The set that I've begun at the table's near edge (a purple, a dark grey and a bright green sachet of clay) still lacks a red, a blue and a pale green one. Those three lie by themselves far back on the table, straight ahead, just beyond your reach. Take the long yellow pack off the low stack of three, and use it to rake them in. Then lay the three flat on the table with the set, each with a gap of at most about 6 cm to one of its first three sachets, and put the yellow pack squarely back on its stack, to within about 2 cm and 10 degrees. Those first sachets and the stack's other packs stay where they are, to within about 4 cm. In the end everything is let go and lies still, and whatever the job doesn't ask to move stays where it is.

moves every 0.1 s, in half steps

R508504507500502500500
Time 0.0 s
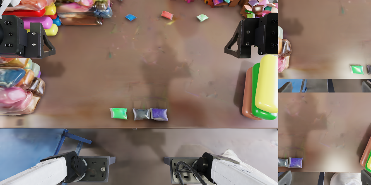C564 R562557308498588548600501502094 L434559308499589545600501500094

R532514527502508499500
R569532554503516501500
R613552580506526499500
R650572592508532498500
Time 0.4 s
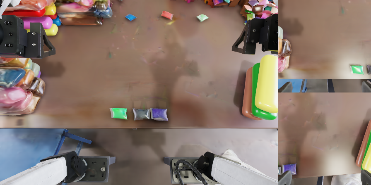C564 R575563314504589546599501490094 L434559308499589545600501500094

R678582590514534498500
R698586577520534495500
R706588556521534493500
R699584532522530490500
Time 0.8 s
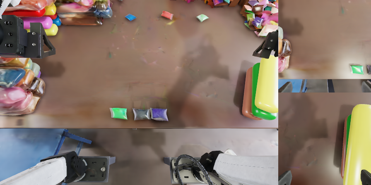C564 R606581321515588544594501466094 L434559308499589545600501500094

R678576515522526490500
R645558504520518491500
R598534508517510490500
R550510517514500492500
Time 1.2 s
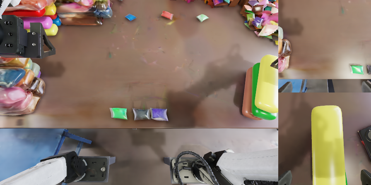C564 R629592319525586545588500453094 L434559308499589545600501500094

R518498520511496495500
R506498517510494498500
R502500514506494499500
R500502513504494500500
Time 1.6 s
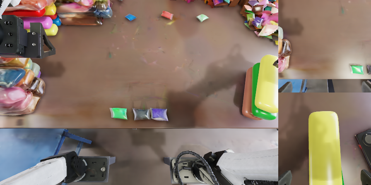C564 R630591320526584548588499453094 L434559308499589545600501500094

R499502512505494502500
R500502509505496502500
R499504507
R500504504
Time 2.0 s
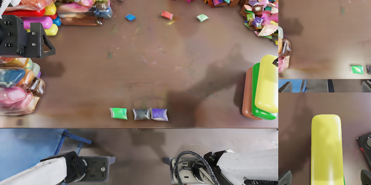C564 R630591321525583550589500455094 L434559308499589545600501500094

R500504500
R500504500
hold
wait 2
R500532496
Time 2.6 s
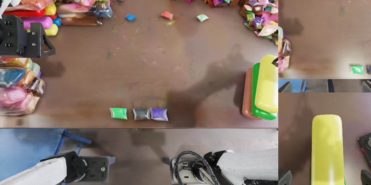C564 R630592322524583551589501455094 L434559308499589545600501500094

R502560495498498501500
R504576494
R511574499
R515572504506500493500
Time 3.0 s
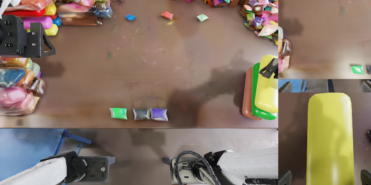C564 R628606320521585548590502456094 L434559308499589545600501500094

R516550506507500492500
R517536508507500492500
R518520511507500492500
R518508510506500493500
